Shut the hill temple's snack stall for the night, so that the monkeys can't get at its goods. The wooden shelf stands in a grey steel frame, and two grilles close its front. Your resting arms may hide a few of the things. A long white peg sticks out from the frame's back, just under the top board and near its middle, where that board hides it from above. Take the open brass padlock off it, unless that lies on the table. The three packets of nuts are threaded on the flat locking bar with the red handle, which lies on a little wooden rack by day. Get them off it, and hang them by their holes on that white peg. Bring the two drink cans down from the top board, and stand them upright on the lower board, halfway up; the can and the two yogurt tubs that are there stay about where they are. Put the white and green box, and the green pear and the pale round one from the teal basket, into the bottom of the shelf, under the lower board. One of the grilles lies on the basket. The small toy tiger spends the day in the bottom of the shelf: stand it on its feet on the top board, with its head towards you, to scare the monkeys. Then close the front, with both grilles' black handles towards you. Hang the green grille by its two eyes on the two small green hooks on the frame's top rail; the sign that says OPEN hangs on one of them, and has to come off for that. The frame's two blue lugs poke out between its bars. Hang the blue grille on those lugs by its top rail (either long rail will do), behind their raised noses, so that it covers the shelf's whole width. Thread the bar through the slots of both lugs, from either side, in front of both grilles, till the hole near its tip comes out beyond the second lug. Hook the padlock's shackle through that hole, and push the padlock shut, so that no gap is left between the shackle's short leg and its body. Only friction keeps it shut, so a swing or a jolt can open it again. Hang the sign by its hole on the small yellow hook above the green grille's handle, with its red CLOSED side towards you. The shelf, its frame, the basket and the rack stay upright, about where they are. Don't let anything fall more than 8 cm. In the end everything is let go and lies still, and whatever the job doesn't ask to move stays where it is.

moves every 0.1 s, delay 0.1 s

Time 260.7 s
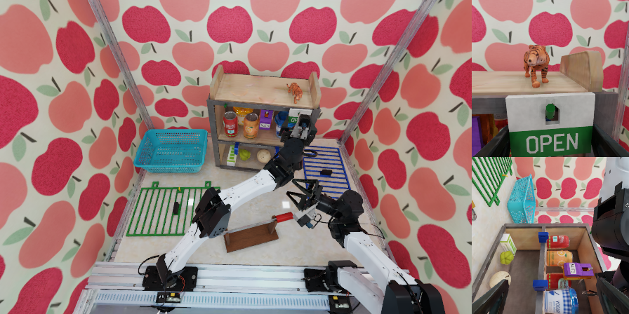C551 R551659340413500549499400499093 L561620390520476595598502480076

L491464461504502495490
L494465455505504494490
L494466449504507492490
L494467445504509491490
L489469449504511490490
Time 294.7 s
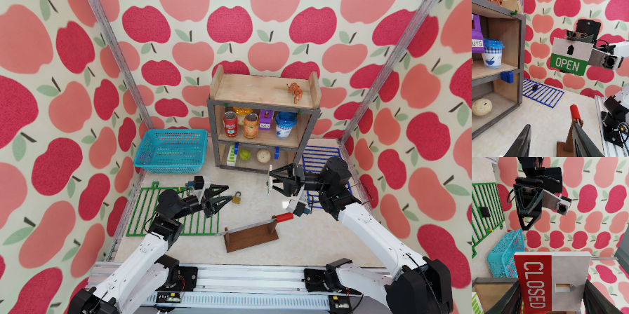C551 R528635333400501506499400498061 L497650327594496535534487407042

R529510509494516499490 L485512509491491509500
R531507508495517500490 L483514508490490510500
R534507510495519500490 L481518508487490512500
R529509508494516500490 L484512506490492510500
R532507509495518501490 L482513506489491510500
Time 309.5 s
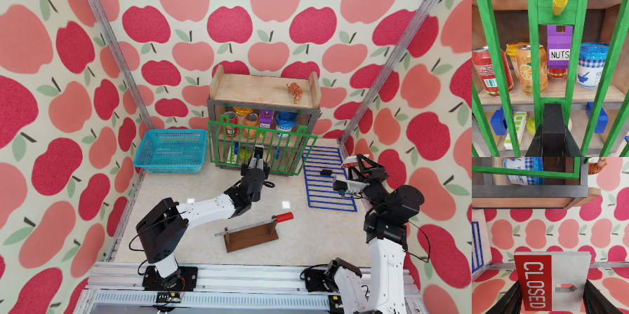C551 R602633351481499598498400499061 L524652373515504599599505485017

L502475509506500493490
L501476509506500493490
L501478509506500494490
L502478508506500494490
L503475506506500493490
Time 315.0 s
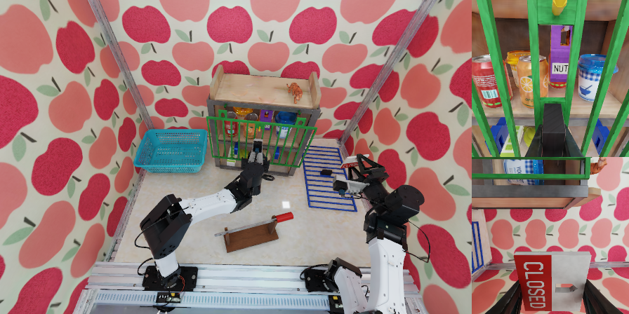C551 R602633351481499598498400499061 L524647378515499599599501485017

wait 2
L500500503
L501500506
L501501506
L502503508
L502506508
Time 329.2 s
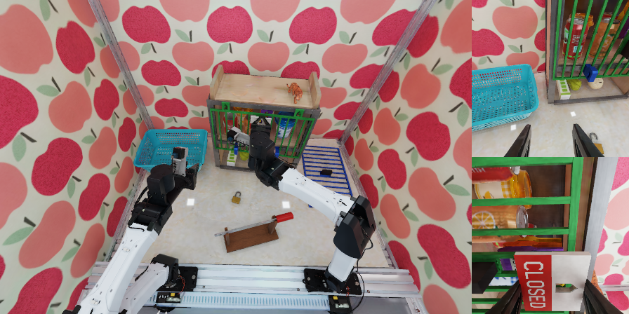C551 R524625389512502599502400502061 L463647356525532591596500474041

R499503503501500499490 L499507498
R500506503 L498507499
R500507503500500498490 L498507499
R500508504499499497490 L498507499
R500510505499499497490 L499507498
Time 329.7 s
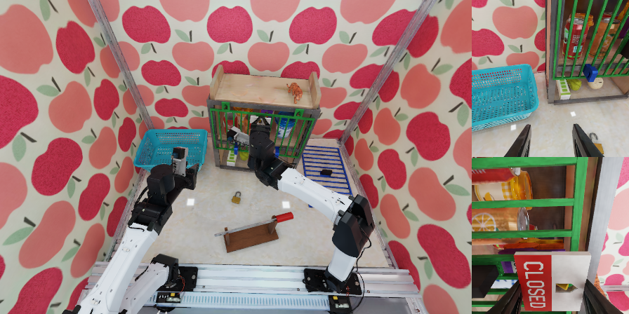C551 R524626390512502599502400502061 L463647356525532591596500474041

R500511505499499497490 L499507499
R500509506 L499507499
R500506507500500498490 L498507499
R500504506 L498507499
R499502504 L498507499
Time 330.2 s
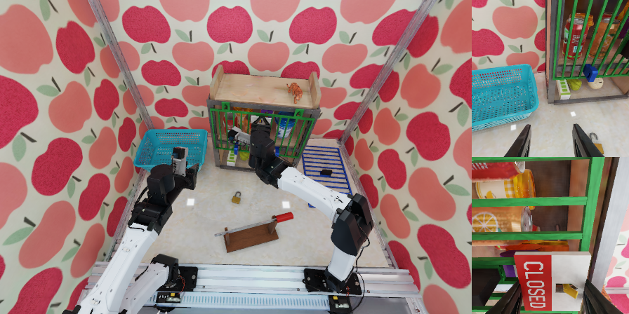C551 R525629393512503599500400503061 L463647356525532591596500474041

R499498501 L498507499
R500497500 L498507499
R500497500 L498507499
R500496500 L499507498
R500496500 L499505499
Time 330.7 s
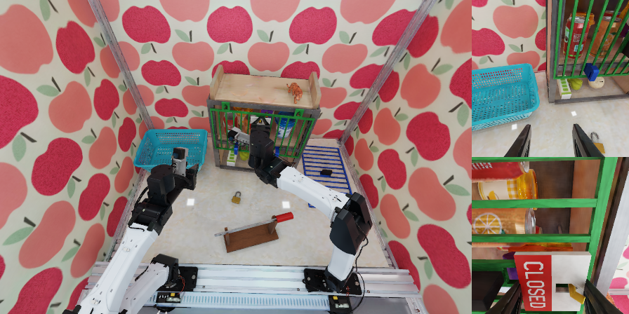C551 R524629393512503599500400503061 L462648356524533591597501474041

R500496500 L500502499
R500497500
R500497500
R500497500
R500498500
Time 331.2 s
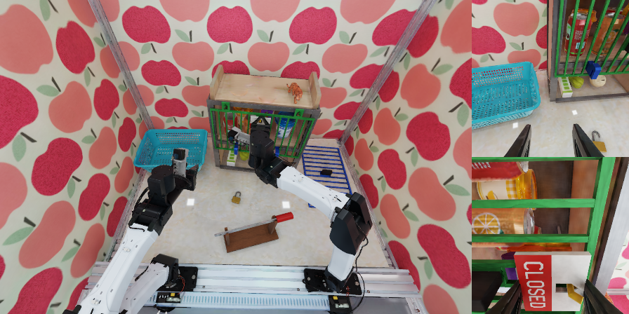C551 R524629393512503599500400503061 L462649356524533591597501475041

hold
hold
hold
hold
hold
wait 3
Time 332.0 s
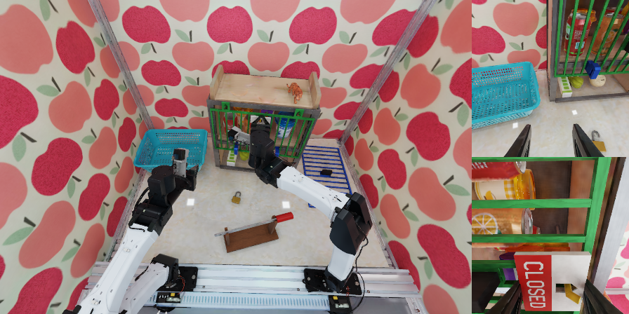C551 R524628393512502599500400502061 L462649356524533591597501474041

hold
R500509500499500499490
R500517500497500498490
R500517500497500497490
R500518500497500497490
R500515500497500497514
R500513500498500498513
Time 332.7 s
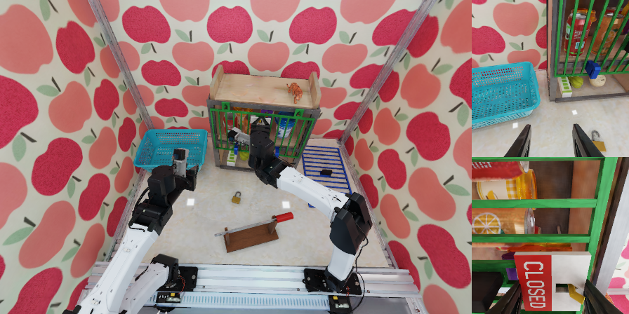C551 R524629393512502599499400502061 L462649356524533591597501474041

R500512500498500498512
R500513500498500498500
R500514500497500497500
R500514500497500497500
R500511485497501498500
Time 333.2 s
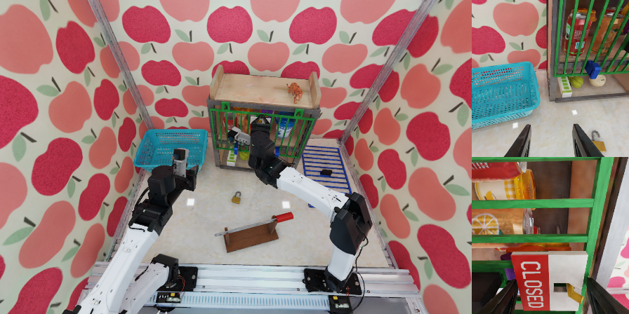C551 R524629393512501599500400501073 L462649356524533591597501474041

R499508471496502499500
R500507470497502499500
R504508465494500499469
R509515465491499498469
R523525471486500497484
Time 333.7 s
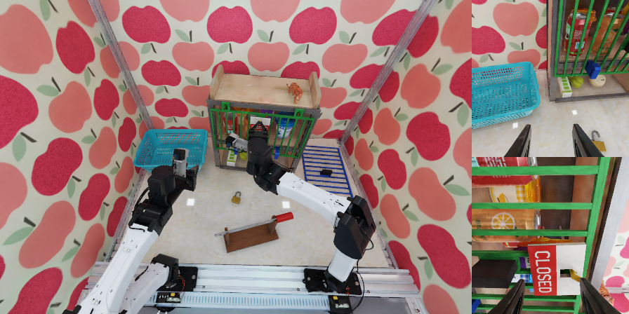C551 R523631386511504599499400504051 L462649356524533591597501474041

R532531477482499496500
R538534481480500497500
R541536482479499497500
R538535483480499498500
R538537483479499498500
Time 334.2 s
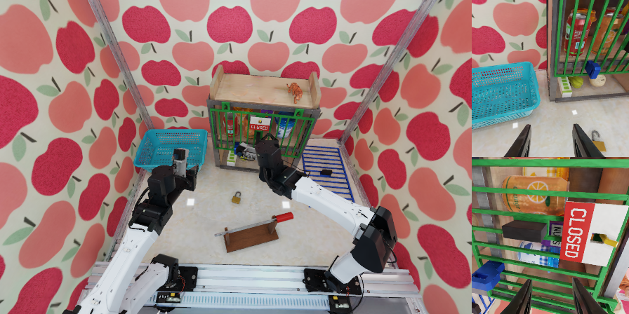C551 R533639380510522597496403522043 L462649356524533591597501474041

R538537483478499498500
R538537483479500499500
R540536483478500499500
R541535483477500499500
R535531484479500500500
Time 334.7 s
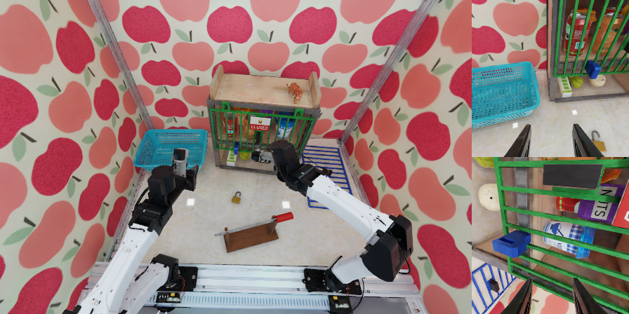C551 R548648378512542590495410543043 L462649356524533591597501474041

R536530485479500499500
R536528485479499499500
R533523486481499499500
R533522486481499499500
R531523487481498498500
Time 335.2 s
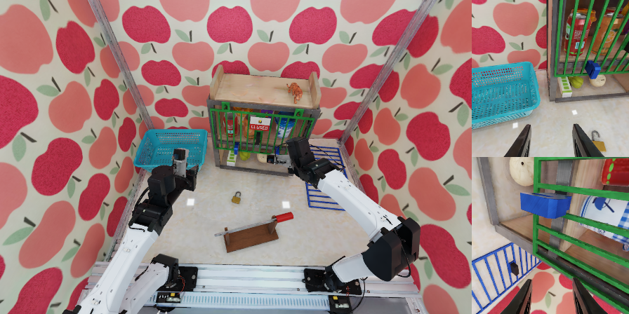C551 R565659377515563576497423564043 L462649356524533591597501474041

R533527487480498498500
R535531488478499497500
R535534488477499497500
R535535488477498497500
R535534487477498498500
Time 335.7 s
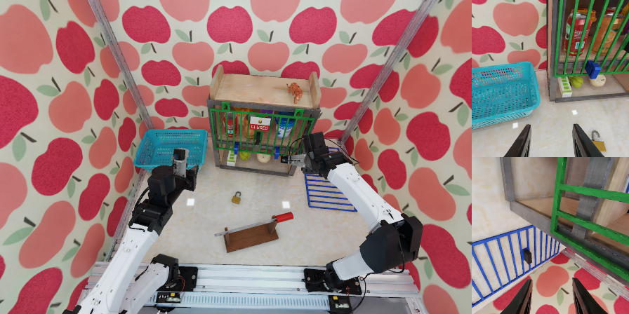C551 R579666377518575564499436576043 L462649356524533591597501474041

R535532487477498498500
R534532487477499499500
R522525485482498499500
R522526485482498500500
R524525486481499500500
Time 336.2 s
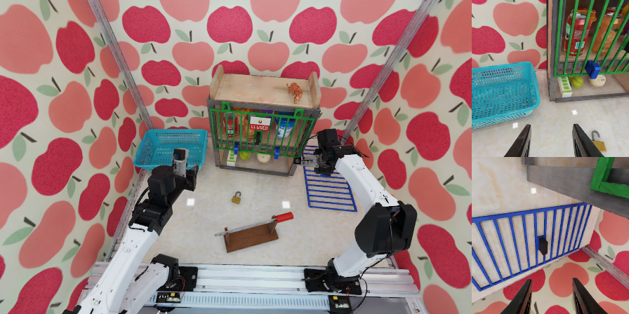C551 R595675377520587546501453588043 L462649356524533591597501474041

R530529489479500500500
R524524487482500500500
R521526486480500500500
R521526488479500501500
R521525491480500501500
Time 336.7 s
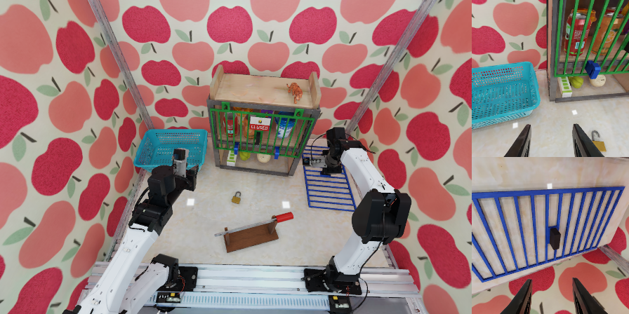C551 R606682380522592532504467594043 L462649356524533591597501474041

R525531489478502500500
R525532488477502499500
R519531491478503499500
R514530491478503498500
R506527489479503498500
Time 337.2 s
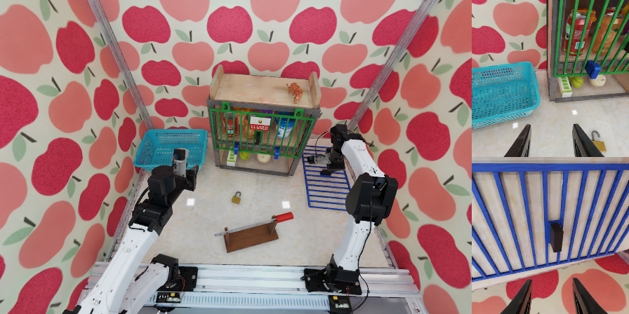C551 R616692386523596518508480598043 L462649356524533591597501474041

R501523488480502498500
R499517482483502499500
R498515481484502500500
R498513480485502500500
R497512483486501500500
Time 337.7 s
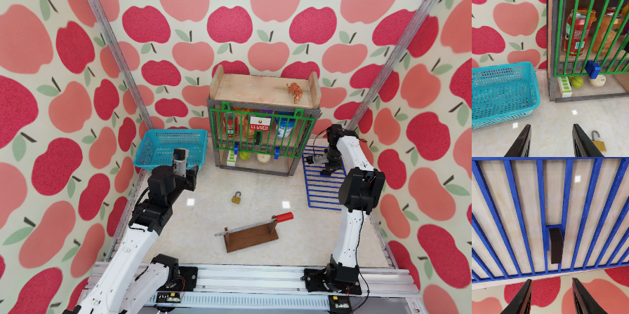C551 R618698390524597507509490599043 L462649356524533591597501474041

R497513483487501500500
R497511483488501500500
R497510485490501500500
R497509486490501500500
R497510487491501500500
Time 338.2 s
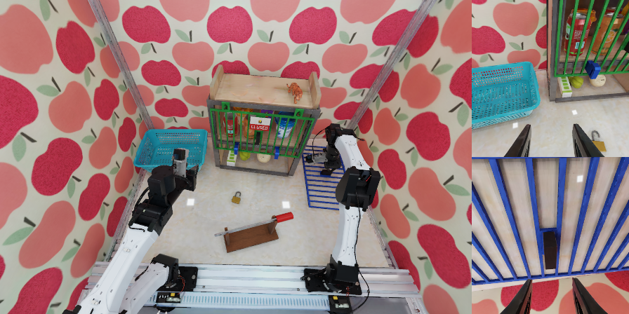C551 R618701392524597506510492599043 L462649356524533591597501474041

R497509485490501500500
R497509481490501500500
R496507481490501500500
R496507480490501500500
R496506480490501500500
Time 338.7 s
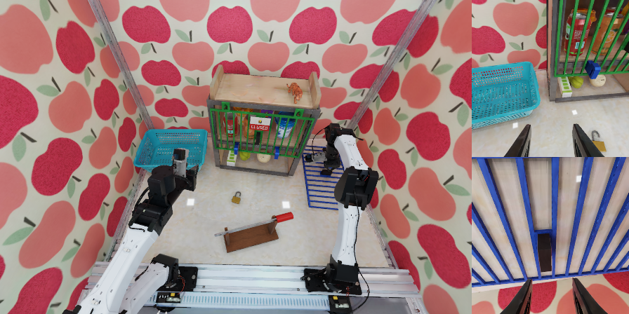C551 R619701393524597506510492599043 L462649356524533591597501474041

R497506480490501500500
R497506480490501500500
R497506480490501500500
R496507480490501500500
R496507480490501500500
R497506481491501500500
R497506483491501500500
R497506483491500500500
R497506483492500500500
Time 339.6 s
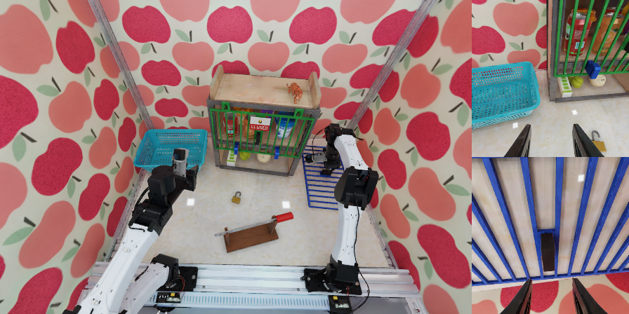C551 R619702392524597504510493599043 L462649356524533591597501474041

R497505484492500500500
R497505484492500500500
R497505484492500500500
R497505484492500500500
R497505484492500500500
R497505485493500501500
R497505489495500501500
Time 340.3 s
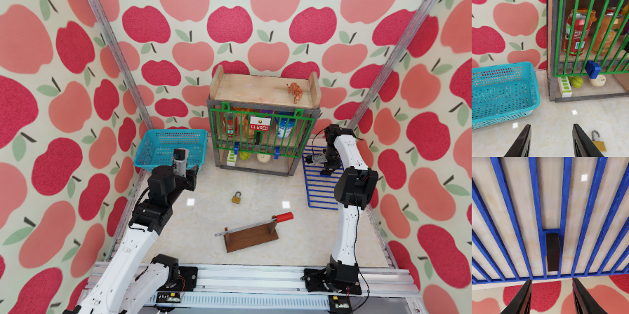C551 R618702390524597501510497599043 L462649356524533591597501474041

R498505492496500501500
R498503494
R498502496
R498502496
R498502497
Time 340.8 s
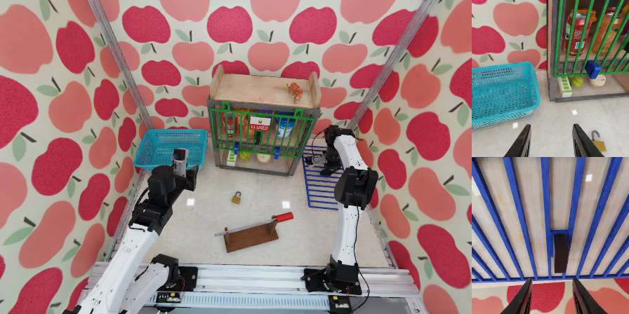C551 R618702389524597498510499599043 L462649356524533591597501474041

R498502498
R498502498
R497506503
R496510508499498501500
R497513515501498500500
R499512517503497500500
R503512511503499500500
